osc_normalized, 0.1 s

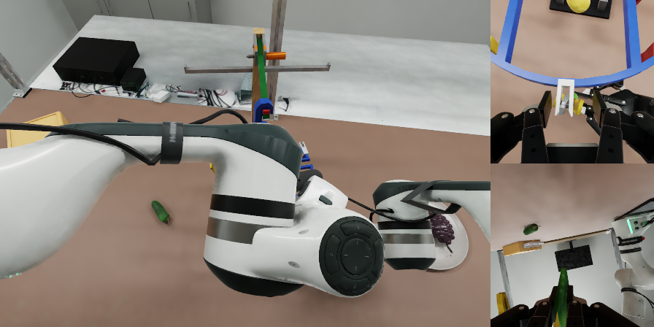R 378 -55 171, -10 98 -14, -98 -7 18, 14. L 378 -47 285, 43 15 -89, 34 -94 0, 51. Camera 147 -15 839, 56 9 -82, 15 -99 0

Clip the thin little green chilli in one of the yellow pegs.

[0.000, 0.000, 0.000, 0.000, 0.000, 0.000, 0.99, -0.060, -0.019, 0.005, 0.000, 0.000, 0.000, -0.16]
